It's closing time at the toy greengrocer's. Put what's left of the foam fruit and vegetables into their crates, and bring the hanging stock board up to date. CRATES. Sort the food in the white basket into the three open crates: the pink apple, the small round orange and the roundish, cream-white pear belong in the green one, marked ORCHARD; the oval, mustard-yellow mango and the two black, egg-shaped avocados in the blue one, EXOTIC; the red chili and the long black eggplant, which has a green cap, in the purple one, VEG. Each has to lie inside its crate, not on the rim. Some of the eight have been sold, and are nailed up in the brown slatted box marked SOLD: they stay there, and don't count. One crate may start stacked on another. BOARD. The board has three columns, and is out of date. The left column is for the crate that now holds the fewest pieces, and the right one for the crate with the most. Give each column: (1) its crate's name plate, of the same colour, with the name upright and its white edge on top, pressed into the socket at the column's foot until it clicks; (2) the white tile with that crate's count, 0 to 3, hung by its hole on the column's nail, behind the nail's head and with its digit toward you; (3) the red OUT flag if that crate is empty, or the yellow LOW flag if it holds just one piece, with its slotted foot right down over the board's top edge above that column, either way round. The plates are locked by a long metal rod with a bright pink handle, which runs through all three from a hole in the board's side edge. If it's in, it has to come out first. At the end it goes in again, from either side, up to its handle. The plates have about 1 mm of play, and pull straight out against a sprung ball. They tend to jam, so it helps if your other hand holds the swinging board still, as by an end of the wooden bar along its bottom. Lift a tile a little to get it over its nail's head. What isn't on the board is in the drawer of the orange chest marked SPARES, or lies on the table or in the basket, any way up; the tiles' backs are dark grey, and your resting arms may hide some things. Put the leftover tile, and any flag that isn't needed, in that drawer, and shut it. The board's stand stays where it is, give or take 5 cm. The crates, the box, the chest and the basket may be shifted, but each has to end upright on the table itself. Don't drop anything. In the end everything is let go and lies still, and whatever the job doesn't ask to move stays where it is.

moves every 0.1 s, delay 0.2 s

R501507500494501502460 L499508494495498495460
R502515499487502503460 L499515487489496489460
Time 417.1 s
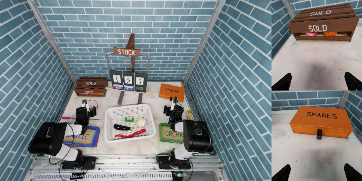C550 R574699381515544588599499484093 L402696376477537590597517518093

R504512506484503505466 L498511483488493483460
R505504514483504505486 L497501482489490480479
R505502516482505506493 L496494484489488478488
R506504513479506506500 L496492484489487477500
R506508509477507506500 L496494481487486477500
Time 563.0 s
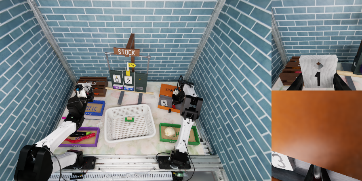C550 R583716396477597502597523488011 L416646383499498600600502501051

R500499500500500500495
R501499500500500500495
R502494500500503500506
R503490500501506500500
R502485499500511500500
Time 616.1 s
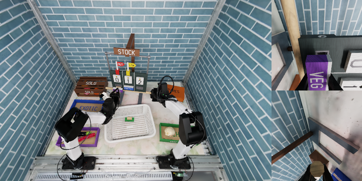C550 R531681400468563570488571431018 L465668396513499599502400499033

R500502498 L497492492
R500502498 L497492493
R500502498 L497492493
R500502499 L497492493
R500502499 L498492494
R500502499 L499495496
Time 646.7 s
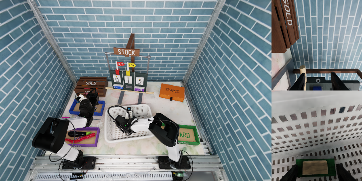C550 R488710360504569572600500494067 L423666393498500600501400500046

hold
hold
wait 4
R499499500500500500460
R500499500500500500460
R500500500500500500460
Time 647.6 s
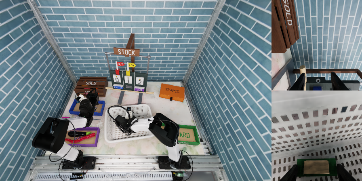C550 R487710360503570572600501495058 L423666393498500600501400500046

R501500500500500500462
R501500500500500500462
R501500500500500500462
R501495500
R501490500
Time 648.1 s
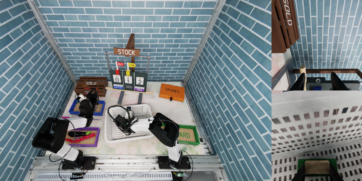C550 R487710360503570572600501495040 L423666393498500600501400500046

R501478499 L507498494501503506500
R501467500 L514496488502506511500
R501456500 L522493478504509517500
R501450500 L529492469505513521500
R501456496498499505490 L529493470505513520500
R502465493495499508490 L524494475505511517500
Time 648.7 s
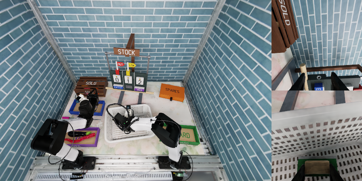C550 R486703360503570572600500495040 L425664390501498600510401498046

R503473491492498510490 L521497479505510515500
R501474491491498513490 L520500479504509514500
R499468492490498519490 L524498473506511517500
R497462491490498523490 L528494468508513519500
R496458491489498527490 L531492464511515521500
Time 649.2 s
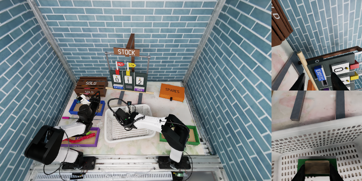C550 R486693359495574567600509497040 L433662382513494599528404491046

R496458490489497528490 L531492464512515522500
R495461488488496528490 L531494463513515522500
R495462486488495528490 L531495463513515522500
R495463484488493528490 L531495463515514522500
R495463483488492528490 L531495463516514521500
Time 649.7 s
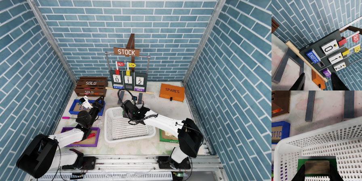C550 R486679357471577557592538496040 L442657370531487594545415473046

R496463482489491528490 L530497463516514521500
R495463481489490528490 L529496462517514520500
R495461480490489529490 L528495461518513519500
R494458480491488529490 L527496461519513519500
R494454480492486530490 L526497461520513518500
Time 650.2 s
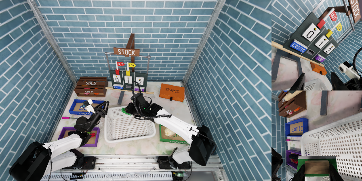C550 R486667354445570545577564494040 L453653358549479584556434450046

R494451480493485530490 L525497461521513517500
R496451481495485529490 L525496460522512516500
R498452481496485527490 L524494460523511514500
R497463484498488520490 L516496469518508510500
R498470486500490516490 L514501473514507508500
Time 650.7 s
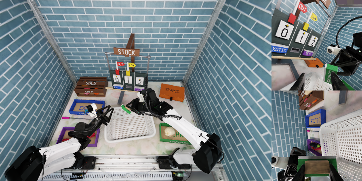C550 R487654351422554531555583493040 L462650345566471569557459429046

R498476488501491512490 L514506476511507507500
R500477491502493511490 L515508475509507507500
R501479492503495509490 L513509479507506506500
R500481493503496508490 L511507488505504505500
R499483493503496507490 L509506495503503504500
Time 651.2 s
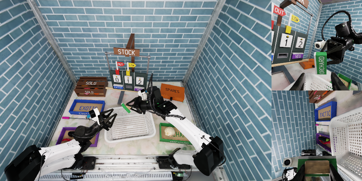C550 R487648349414545523544589493040 L468648336574466558553476419046

R499485494503497506490 L509505500501502503500
R499486495503497506490 L510501500
R500486495504498505490 L510496500
R500488496503498504490 L510493500502502500500
R500493497502499503490 L508494500
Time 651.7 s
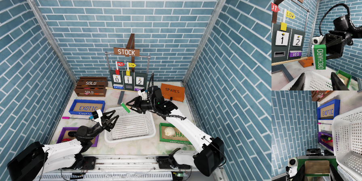C550 R487646348412542522541591494040 L471650336576468557553479418046

L506496499
R500502500 L504498499
R500502501 L503498498
L503497498
L503497498
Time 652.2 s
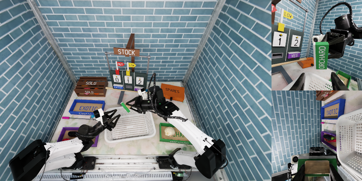C550 R487643347410538521538592497040 L473649337577468556552480417046

L502498498
hold
hold
hold
L506498503500500499506
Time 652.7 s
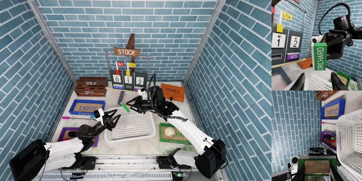C550 R487643347410538521538592497040 L473648336577467555551481416046

L512497506500500499506
L517495509
L515492510
L508493507
L506494506
L505496506
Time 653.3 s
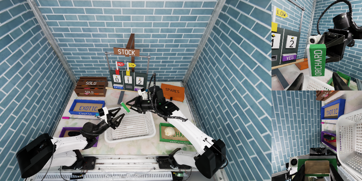C550 R487643347410538521538592497040 L479647339578467553550481415051

L507496507
L506496507
L505497506
L505498506
L506499506
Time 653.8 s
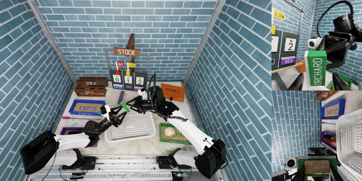C550 R487643347410538521538592497040 L482645341577466553550481416051

L506501506
L504502505
L501503504
L500503503
L500503502
